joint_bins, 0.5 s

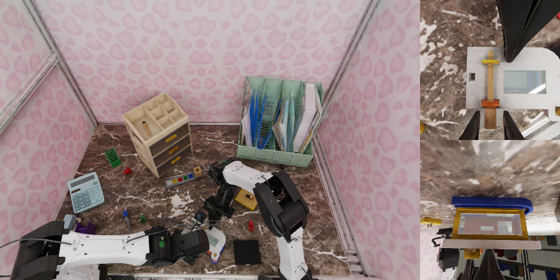R joints 35 116 78 -73 -39 59, 184 -49 77, -58 37 -73, -53 -85 -1, 0. L joints -76 85 49 -32 -19 -41, 126 11 83, 39 -26 -88, -54 -84 1, 29. Camera -103 -57 912, 63 2 -77, 1 -100 -1

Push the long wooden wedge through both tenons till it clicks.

127 121 133 120 117 129 0 129 128 128 129 128 129 78
